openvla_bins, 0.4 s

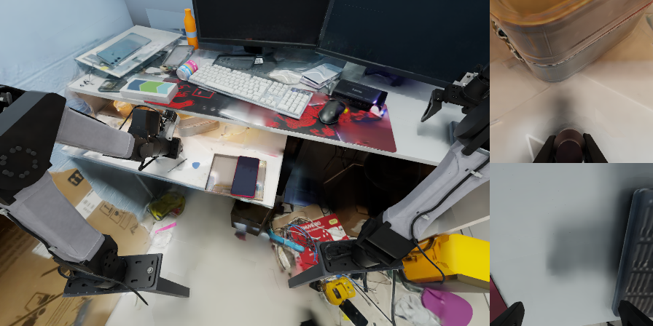R 554 -114 557, 3 52 85, 88 39 -27, 88. L -243 -63 716, 17 -11 98, 96 23 -14, 26. Camera 578, 3 -59 -81

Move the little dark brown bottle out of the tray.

128 128 128 128 128 128 242 128 126 126 128 128 128 117
